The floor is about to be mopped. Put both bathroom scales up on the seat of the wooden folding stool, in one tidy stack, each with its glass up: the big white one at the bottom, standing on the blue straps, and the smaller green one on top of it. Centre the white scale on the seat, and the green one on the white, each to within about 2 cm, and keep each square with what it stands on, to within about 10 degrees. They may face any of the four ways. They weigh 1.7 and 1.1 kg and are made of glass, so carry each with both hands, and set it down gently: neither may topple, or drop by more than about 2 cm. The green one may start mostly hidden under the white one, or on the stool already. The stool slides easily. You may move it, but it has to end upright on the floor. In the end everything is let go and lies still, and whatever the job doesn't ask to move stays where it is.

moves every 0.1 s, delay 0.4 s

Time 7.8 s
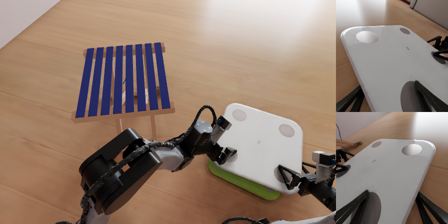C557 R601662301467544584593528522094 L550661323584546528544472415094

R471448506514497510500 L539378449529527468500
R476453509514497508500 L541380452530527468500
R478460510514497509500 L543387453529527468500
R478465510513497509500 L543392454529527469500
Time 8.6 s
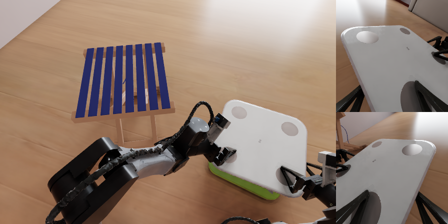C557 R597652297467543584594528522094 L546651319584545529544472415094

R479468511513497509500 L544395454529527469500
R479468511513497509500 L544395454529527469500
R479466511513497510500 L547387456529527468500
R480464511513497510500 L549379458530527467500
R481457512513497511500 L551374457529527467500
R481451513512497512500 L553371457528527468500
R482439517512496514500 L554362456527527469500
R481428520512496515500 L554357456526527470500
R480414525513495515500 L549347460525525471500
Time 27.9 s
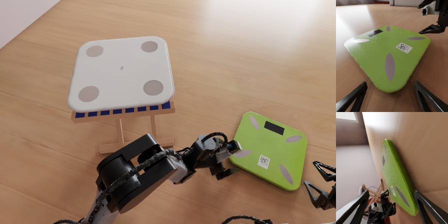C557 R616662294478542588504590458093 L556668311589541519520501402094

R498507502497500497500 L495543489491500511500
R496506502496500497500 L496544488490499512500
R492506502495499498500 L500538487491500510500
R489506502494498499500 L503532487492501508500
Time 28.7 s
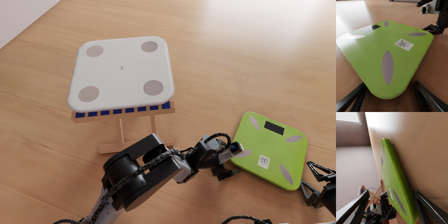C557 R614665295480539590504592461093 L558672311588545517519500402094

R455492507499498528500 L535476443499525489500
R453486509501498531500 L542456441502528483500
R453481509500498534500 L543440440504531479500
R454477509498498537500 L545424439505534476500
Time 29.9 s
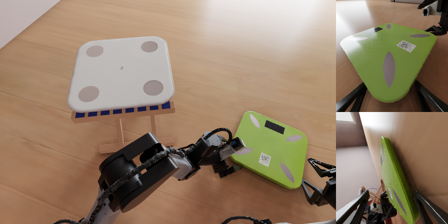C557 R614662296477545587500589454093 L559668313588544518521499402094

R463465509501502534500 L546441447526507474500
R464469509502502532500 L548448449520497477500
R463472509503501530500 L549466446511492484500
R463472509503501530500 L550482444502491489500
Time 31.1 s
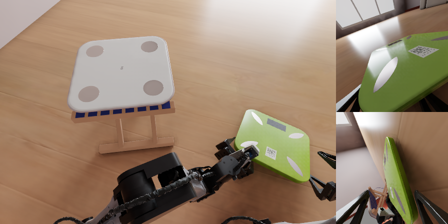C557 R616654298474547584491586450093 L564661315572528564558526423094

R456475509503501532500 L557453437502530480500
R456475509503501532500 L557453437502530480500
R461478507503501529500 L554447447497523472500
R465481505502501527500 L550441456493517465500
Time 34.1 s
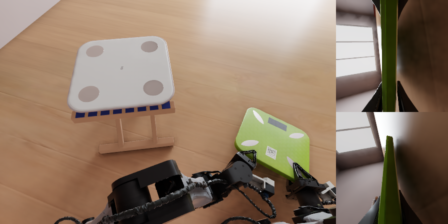C557 R605662299507522597481596480026 L570657306573529562480596478026

R553471490501514472490 L468459544510477481490
R557465489502516468490 L462453550511473481490
R555460488503516467490 L462443548512473480490
R553456488503517466490 L462435547513473478490
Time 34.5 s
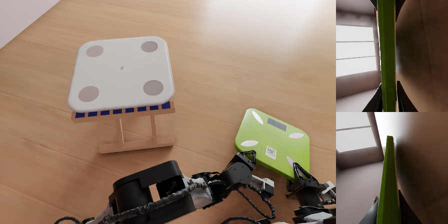C557 R605662299506521598482596480025 L570657306573528562481596479026

R551457487502517470490 L461430546513473477490
R549460488501517475490 L460425547513473477490
R550462488500517475490 L461428547512473478490
R551465488500517476490 L461433547510473480490
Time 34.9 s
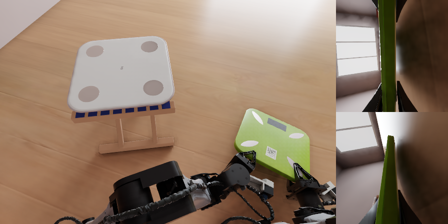C557 R604661299506519598481597482025 L570656305574525562483597481025

R551470489499517476490 L461437548510472481490
R551471489499517476490 L461438548509472481490
R551471490499517476490 L461438548509472481490
R551471490499517476490 L461438548509472481490
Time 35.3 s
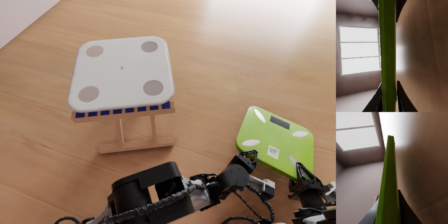C557 R604658298507517598484597485025 L570653305575522562486598484026

R551471490499517476490 L461439548509472481490
R551471490499517476490 L461439548509472480490
R551471490499517476490 L461439548509472480490
R551471490499517476490 L461439548509472480490
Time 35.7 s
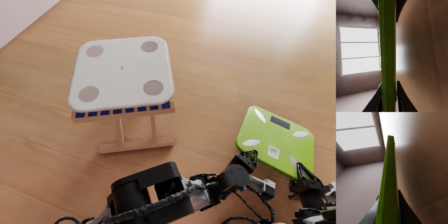C557 R604657298507517598484597485025 L570653305575522562485598484025

R547467495499511475490 L466439549509470482490
R542462500499504474490 L470439550508468484490
R548457502499508475490 L471432554508470484490
R553453503499514477490 L470426559508473484490
R547448506499516479490 L464421562508474485490
R545442508499517480490 L461415564508475486490
R542430512500517481490 L457404565509474485490
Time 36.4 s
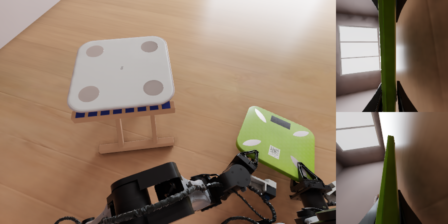C557 R606656298506517598484597484025 L571652305575522563486598483025

R540422514501518482490 L453396566510474485490
R535414517503518481490 L446388566511472485490
R531409519504519482490 L441383565511472485490
R527405520505519481490 L434379564512470485490
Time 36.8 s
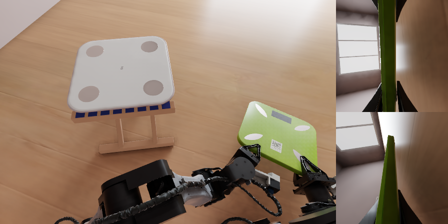C557 R605650302505519598483597482025 L570646308573524564485597481025

R525402520506519481490 L429377562512470484490
R522400520508520481490 L422375559513468484490
R520399520510520481490 L417374556514467484490
R517399520511520481490 L410375553514466484490
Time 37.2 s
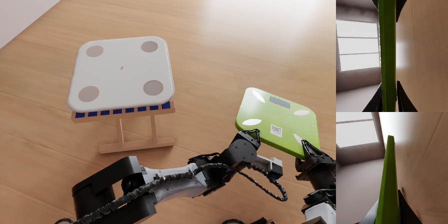C557 R600635310500520598484597480025 L565630315570525567486597480025

R515398519513521481490 L405375550515465484490
R515401521514521483490 L400375546516464484490
R515403523514522484490 L396376542516464484490
R513404523516522485490 L393378537517464484490
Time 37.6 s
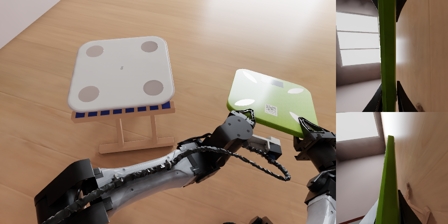C557 R591617319493520598486597479025 L555613321565524572487597478025

R512404523517523486490 L391379532518464484490
R511406521519523487490 L390383526518466484490
R510406521520524488490 L390384520519468485490
R508407520522525490490 L390388515519469485490
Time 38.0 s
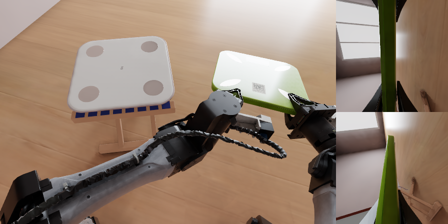C557 R579603327485520597488597478025 L544599326559524577490597477025

R507407520523525492490 L390390510520470485490
R507409519524526493490 L391399506520471486490
R507409519525526495490 L392405503521472487490
R506407518528527497490 L393413499521473488490
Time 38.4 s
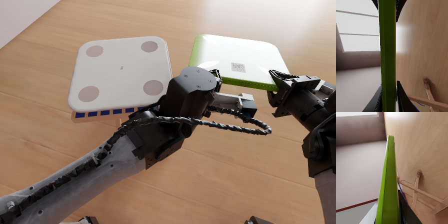C557 R561588336473520594491597477025 L526584331549524584493597476025

R505404518531527500490 L394420496522474490490
R504402517533528503490 L395426493522475491490
R504400517535528506490 L397430490523476491490
R505404517535528508490 L400436487524477493490
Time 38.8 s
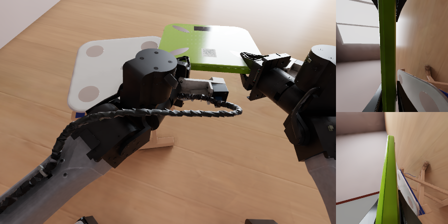C557 R541579342463520591494597476025 L507576333540524589496597476025

R507407517534529510490 L404440484524478494490
R509412517533530512490 L409442483526480495490
R512414517532531514490 L414442482528482496490
R519416518530532515490 L422440483530483498490
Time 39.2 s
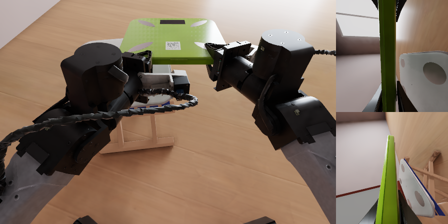C557 R519576345454519587496597477025 L486572333531523592498597477025

R525417519529533516490 L429436485532484500490
R536414520529534516490 L439433488532485501490
R542414521529535517490 L445430489533485503490
R551412521528535517490 L452428491533484503490
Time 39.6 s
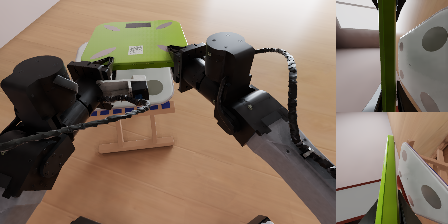C557 R497579346447519583498597477025 L465575331523522595500597477025

R556411521527534516490 L456426492532483503490
R561409521527534516490 L461424492532483503490
R564409521527533516490 L463424492532482503490
R566409521527533516490 L465424492532482503490
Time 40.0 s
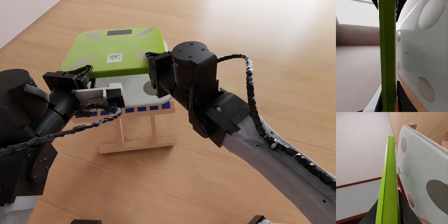C557 R485582345445519582499597477025 L454579329521522595501597477025

R566410521526533516490 L465424492531482503490
R566410521526533516490 L465424492531482503490
R566410521526533516490 L466425492531482503490
R566410521526533516490 L466424492531482503490
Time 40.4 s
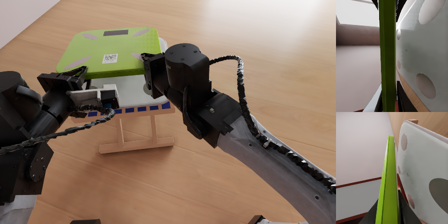C557 R483582345446518582499597478025 L451579329521522595501597478025

R566410521526533516490 L466425492531482503490
R566410521526533516490 L465424492531482503490
R566410521526533516490 L465425492531482503490
R569419520526536517490 L469430496532486504490
R572428519525539517490 L472435501532491505490
R573434518525539517490 L471442502532490505490
R573438517524538518490 L471446502531489505490
R574435517524537517490 L472444501530487505490
R572430516524535516490 L471438499531485504490
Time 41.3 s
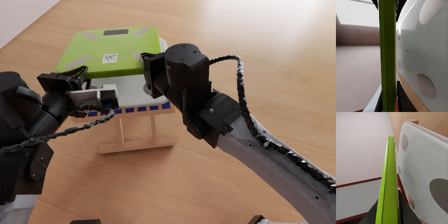C557 R483583345447518583499598479025 L451580330522521595501598479025

R571427517524534514490 L470433498530485504490
R569432517521534512490 L469436498527484504490
R568444518517533509490 L469441499524484503490
R566456520513533505490 L469447499522484503490
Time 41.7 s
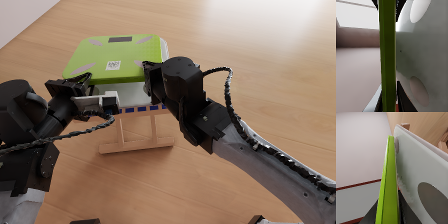C557 R483590346449518584498598478025 L451587331525522594500597478025

R566456520514533505490 L469447499522484503490
R566455520514533506490 L469446499522484503490
R567455520514533506490 L469447499522484503490
R566455520514533505490 L469447499522484503490
R566455520514533505490 L469447499522484503490
R566455520514533505490 L469446499522484503490
R566455520514533506490 L469447499522484503490
R566455520514533506490 L469447499522484503490
R540477513508522502490 L484456502517490501490
R514498506502510499490 L500465504512497500490
R506506501498505497514 L506464504510500499514
R497512497494501495500 L511463505508504499500
R503513497491500494518 L510458506507504499516
R507505498491500495506 L509455507507504499500
R517500496490499494521 L508452506509504500514
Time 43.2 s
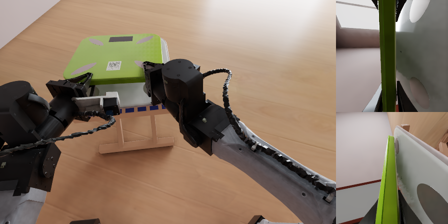C557 R483590346450517585498598479025 L451587332525521595500598478026

R524498493490497494518 L507454507510504500512
R539491491490497494520 L506463507510503501514
R552482490491498494511 L505471506509503502508
R553475493492500495512 L505483506506503503506
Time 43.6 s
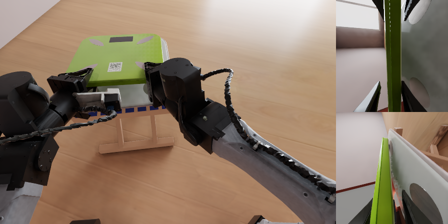C557 R485593345452526584503596472047 L452585332525527593499596472045

R544472495494500495506 L505495507503503504500
R526465498498499498509 L505502507501502504500
R516462501501499499507 L504506508500502504500
R508467503504499500510 L504507509500502503500
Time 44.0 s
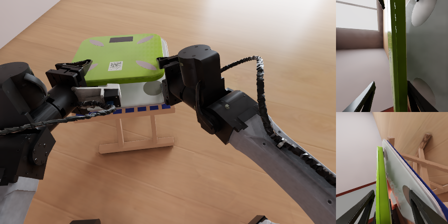C557 R496593345452539579509591460073 L453584333526530592497595470063

R505475504505500500507 L504510510500502503500
R506479501505501501500 L504508510501502502500
R507476500507501501500 L505504510502502501500
R508472500508501502500 L503496507504502501500
